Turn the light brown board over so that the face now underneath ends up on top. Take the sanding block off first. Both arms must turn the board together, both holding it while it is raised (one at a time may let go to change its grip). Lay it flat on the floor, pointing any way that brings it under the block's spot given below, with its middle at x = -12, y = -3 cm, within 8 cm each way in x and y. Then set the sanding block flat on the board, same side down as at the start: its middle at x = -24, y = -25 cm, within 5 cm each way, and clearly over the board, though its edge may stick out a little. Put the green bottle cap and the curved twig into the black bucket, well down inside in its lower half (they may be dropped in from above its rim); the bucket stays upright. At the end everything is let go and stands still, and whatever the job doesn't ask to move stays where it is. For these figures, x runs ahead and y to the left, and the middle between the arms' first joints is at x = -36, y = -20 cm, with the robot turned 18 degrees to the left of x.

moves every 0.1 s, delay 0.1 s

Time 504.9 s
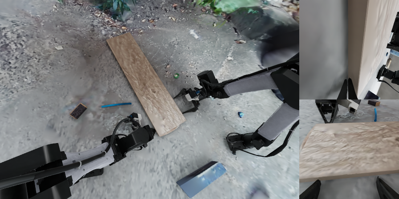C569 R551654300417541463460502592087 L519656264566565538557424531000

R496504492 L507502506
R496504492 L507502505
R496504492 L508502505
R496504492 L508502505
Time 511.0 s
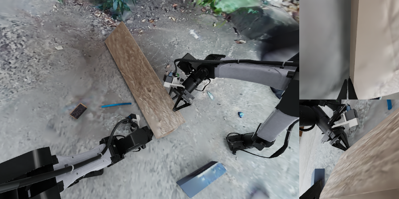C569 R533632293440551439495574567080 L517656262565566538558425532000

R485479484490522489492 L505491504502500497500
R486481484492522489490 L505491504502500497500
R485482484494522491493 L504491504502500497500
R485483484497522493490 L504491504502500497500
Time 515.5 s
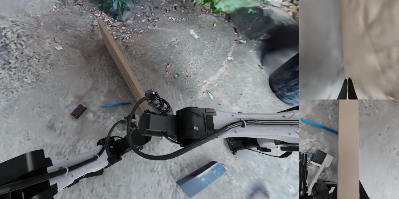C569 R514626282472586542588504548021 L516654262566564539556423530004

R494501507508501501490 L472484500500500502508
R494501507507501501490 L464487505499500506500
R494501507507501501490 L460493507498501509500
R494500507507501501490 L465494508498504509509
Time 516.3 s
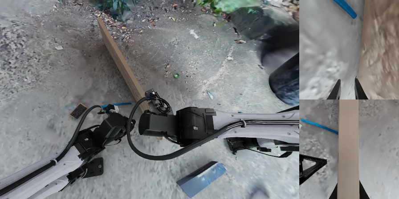C569 R514626282472586542588504548021 L492647273549575545566434537020

R494500507507501501490 L486484512499507504509
R494500507507501501490 L481482518499505506500
R494500507507501501490 L491484512500506503500
R494500507507501501490 L493483514501507504509
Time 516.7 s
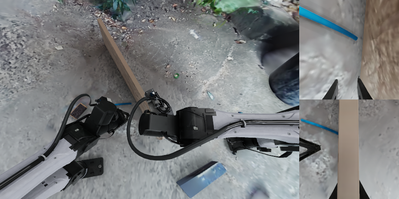C569 R514626282472586542588504548021 L484644279543579545570440539028

R494500507507501501490 L489485516498506506509
R494500507507501501490 L485483523498504508500
R494500507507501501490 L493487516499505505500
R494500507507501501490 L495486517499505506508
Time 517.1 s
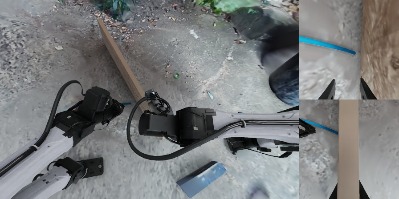C569 R514626282472586542588504548021 L477638288535582545575447539037

R494500507507501501490 L493485520498503508508
R494500507507501501490 L491481529498502509500
R494500507507501501490 L494486521500502506500
R494500507507501501490 L493487522500502507509
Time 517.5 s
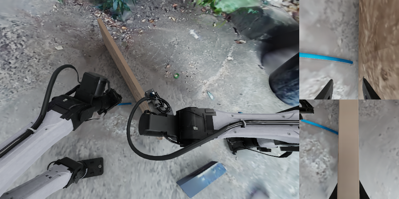C569 R514626282472586542588504548021 L474633296528585544579453540044

R494500507507501501490 L492486522498501509509
R494500507507501501490 L490481531498500511500
R494500507507501501490 L494485523499500508500
R494500507507501501490 L493486523499500508508
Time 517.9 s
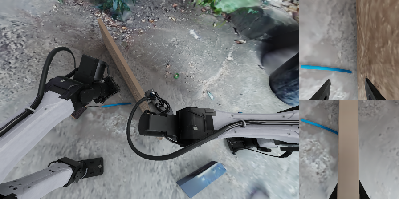C569 R514626282473586542588504548021 L470627307518588544583462541052

R494500507507501501490 L491486524498500509508
R494500507507501501490 L489483532499499511500
R494500507507501501490 L493488523499500508500
R495500507507501501490 L494488523499500509509
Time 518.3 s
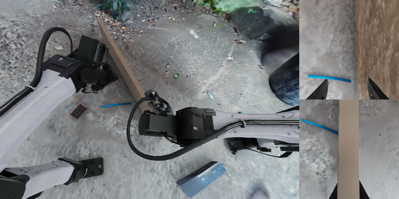C569 R514626282473586542588504548021 L466622315510589544585470543060

R495500507507501501490 L494487525497500510509
R495500507507501501490 L494483533498499512505
R495500507507501501490 L496489524499499509500
R495500507507501501490 L505492524499499509500
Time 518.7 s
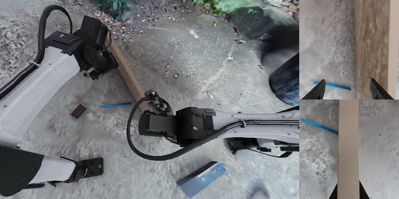C569 R514626282473586542588504548021 L464616326499590543587480544069

R495500507507501501490 L512492525498498511500
R495500507507501501490 L519491533498498512500
R495500507507501501490 L518497521498499509500
R495500507507501501490 L522502521499498509500
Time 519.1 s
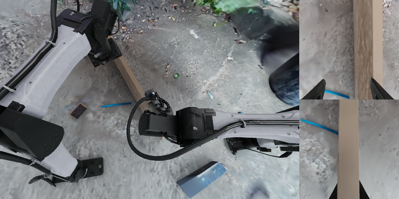C569 R514626282473586542588504548021 L465612335488590541588490546069

R495500507507501501490 L525504522499497510500
R495500507507501501490 L530506525500497510500
R495500507507501501490 L523520516499498507500
R495500507507501501490 L513526509500498503500
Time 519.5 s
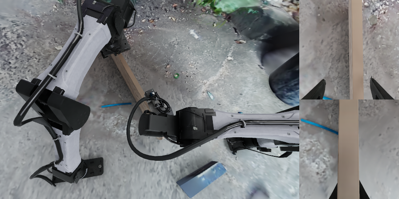C569 R514626282473586542588504548021 L471613344478589541588500547069

R495500507507501501490 L507524503
R495500507507501501490 L505521495497499501500
R495500507507501501490 L504518492496499501500
R495500507507501501490 L505515494
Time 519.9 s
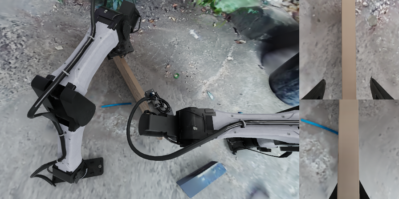C569 R514626282473586543588504548021 L473619348476588542588501548069

R495500507507501501490 L504516494
R495500507507501501490 L504516493
R495500507507501501490 L503515493
R495500507507501501490 L503513493
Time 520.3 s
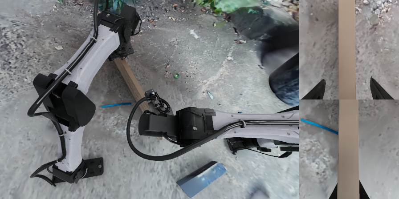C569 R514626282473586543588504548021 L473622348476588542588501548069

R495500507507501501490 L503512493
R495500507507501501490 L502510493
R495500507507501501490 L502507492498499499487
R495500507507501501490 L502503492498499499487
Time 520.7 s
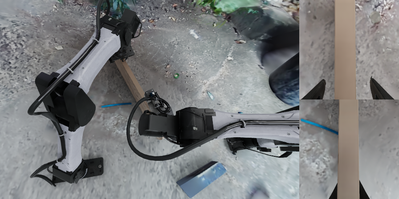C569 R514626282473586543588504548021 L473626349476588541588502548066

R495500507507501501490 L502502492498499499493
R495500507507501501490 L503500492
R495500507507501501490 L503500492
R495500507507501501490 L503500492
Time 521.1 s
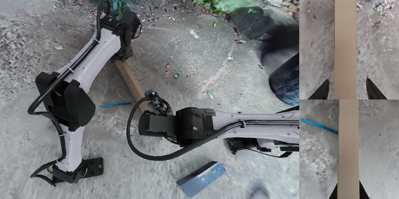C569 R514626282473586543588504548021 L473626349476588541588502548056

R495500507507501501490 L503499493499500499460
R495500507507501501490 L504496495500501499460
R495500507507501501490 L503494497500501499466
R497500508506501500490 L503497498499503500480
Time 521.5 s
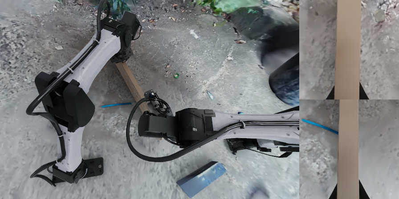C569 R513626282472586543587504549021 L472627347475588539586502551022

R497500508506501500490 L503497499500503500480
R497500508506501501490 L503496500500502499480
R497500508506501501490 L503497499
R497500508506502500490 L503497499
R497500509506502500490 L504497500
R497500508506502501490 L503497500
R497500509506502501490 L503497500
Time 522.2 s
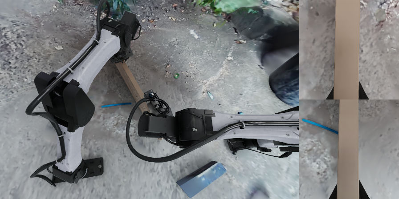C569 R513626282472586543587504549021 L472627347474588539586503550021

R497500509506502501490 L503497500
R497500509506502500490 L503497500
R497500509506502501490 L503497500
R497500509506502501490 L503497500
R497500509506502501490 L503497500
R497500509506502501490 L503497500
R497500509506502501490 L503497500
R497500509506502501490 L503497500
R497488503504501501490 L500484502503500499490
R496475497502500502490 L497471503506500498490
R496467498504500502490 L497456505510499496490
R498458501505499501490 L495443505514497495490
R508461505507497499490 L501444505516495493490
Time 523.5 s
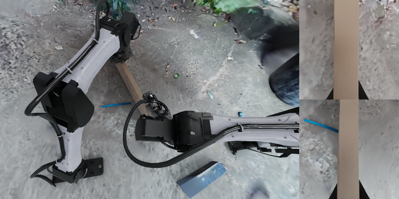C569 R512624279473586543588504547021 L472626346477590538588503547021

R517468507508496498490 L508450506516494492490
R530475506507496496490 L519460505515493491490
R543478504506495494490 L530468503514493490490
R552478504505495494490 L539470501514492489490
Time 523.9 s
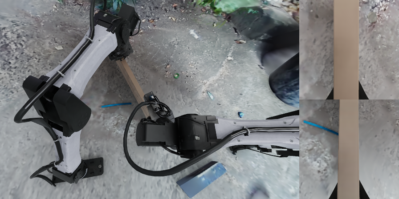C569 R515621279476584548588498548021 L475620345480588543588497548021

R554479504505494494490 L541470501514492489490
R545479506504495496490 L532470504513492490490
R544481507504495496490 L533472505513493490490
R546484506503495496490 L536476505512493490490
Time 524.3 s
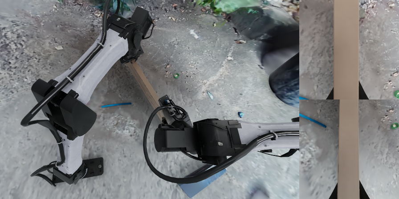C569 R528620278480583552586489550021 L486617343484587547586489550021

R545485504502496496490 L536480505511493491490
R548487503502497495490 L541483504510494490490
R550490502501497495490 L544488504510494489490
R545492502500497495490 L539490504509494490490
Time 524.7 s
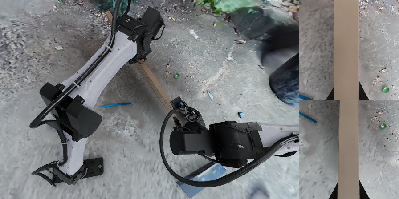C569 R540618279481581556583483552021 L495614342486585551583482552021

R545492501501497494490 L540491503509494489490
R547493501502497493490 L541489503510494488490
R547494500503497492490 L541489502511494487490
R543496501504498491490 L539489503512494486490
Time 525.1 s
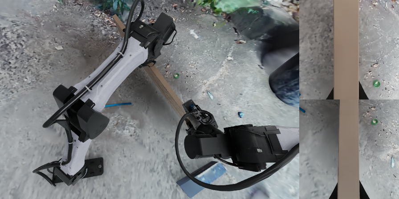C569 R553618278485580559581475554021 L506615339491584554580474554021

R530500500504499491490 L528493504512495486490
R519503497503499492490 L518499501511495486490
R507502495504498493490 L506494498511494487490
R499500497507498494490 L498484500513494488490
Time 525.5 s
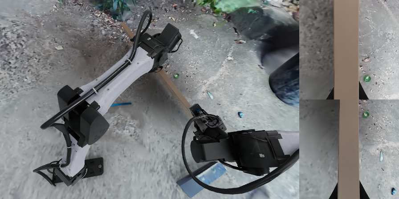C569 R560622277494579561578466552021 L513621339499583556578465552021

R497497500509498493490 L496478503515494487490
R495494501509497493490 L495475503516494486490
R493494501509497492490 L493475503515494486490
R492494501509497492490 L493477504515494486490
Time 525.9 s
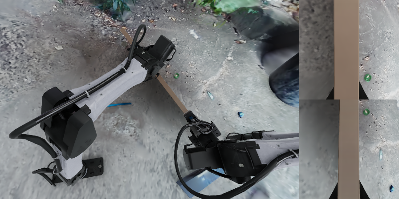C569 R558627274501575566575456550021 L511626336507578562574455549021

R492496500508498492490 L493484504513495486490
R493499500508498491490 L493492502511495487490
R493502499506498494514 L493500500511496486490
R492505497504498497511 L491506497511497486490
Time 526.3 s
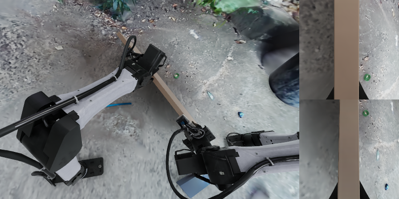C569 R555629272506571570570447548021 L508629334513574566569446547021

R492507495502499498513 L490506495509497487514
R495509494499502497500 L485505493507496491510
R496511494498503498506 L482506494505496495511
R497513493498504498505 L481514497502495497500
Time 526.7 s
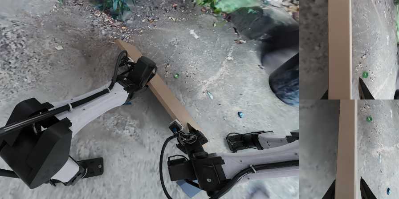C569 R549633269503568573568444548037 L506633330522565573563434540032

R499515494497504498507 L480520498501495498505
R499516494497504499505 L480523499500495498500
R502518496497504498507 L481525499500495499506
R503520497497504497505 L481526499500495499500
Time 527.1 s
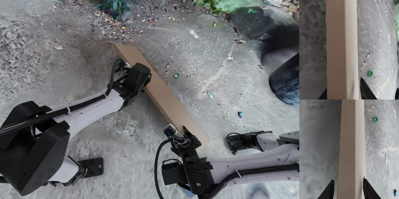C569 R545638266501568574569446549046 L503638327522566572564434540039

R506521498497504496507 L483527500500494499506
R508523499496505495505 L484528501499494499500
R510524500496505495509 L486530503499494499506
R511527501496505494507 L486533504500494499505
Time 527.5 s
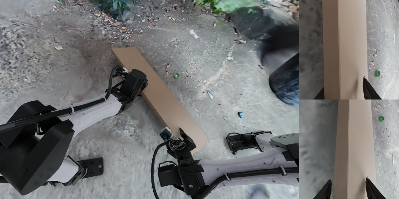C569 R542644265500567574569447549056 L500644324523566572564434540048

R510521500496505494500 L485531503499494499500
R510514498496505493500 L482528501499494500500
R506507495495505495500 L481519501500494500500
R501503492495505497500 L479515501500494500500
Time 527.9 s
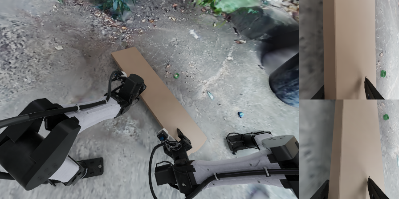C569 R540649264501567575568445548059 L498649322523566571564434540051

R499501490495505497500 L477512499500494499500
R498501490495505497500 L476507499501494499500
R496502489495505496500 L473502497502493498500
R496502488495505496500 L471502496502493499500
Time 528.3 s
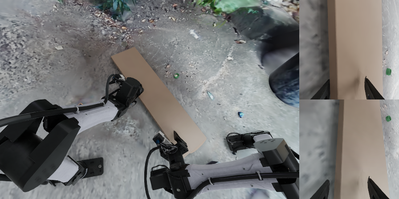C569 R536648261501567575568445548059 L496652319524567570565435540051

R500502491495505497500 L474502499501493499500
R500492491495505497500 L471498496500492500500
R498480490495505496500 L466499491497492501500
R499484492495505497500 L467506492496492502500
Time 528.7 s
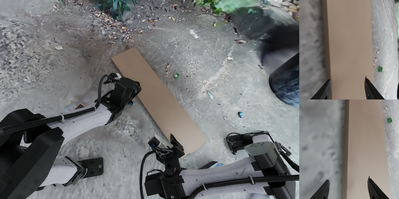C569 R532647257502567575568444548059 L493645318527562573563431536051

R504493495495505498500 L473515496495491502500
R511502499495506496500 L478527497494492503500
R513504501495506495500 L478531497493492503500
R513502501495505495500 L478530497493491503500
